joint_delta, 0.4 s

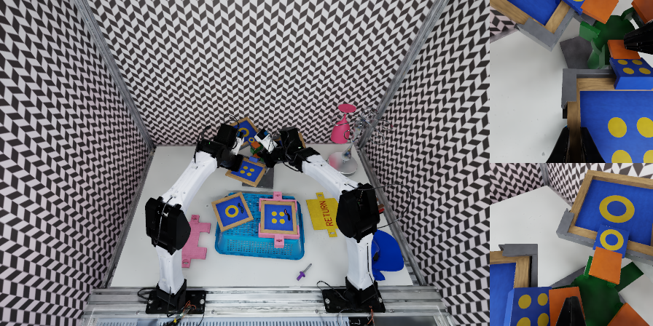R joints 24 121 105 -21 -24 -18, 513 1 195, 50 67 -55, 81 -59 2, 0. L joints -23 112 112 -57 1 1, 454 104 207, 47 -22 -85, -43 -90 0, 12. Camera -107 58 905, 63 1 -78, -1 -100 -1

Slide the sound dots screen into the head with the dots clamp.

R501506505487489499500 L499506507503499491488
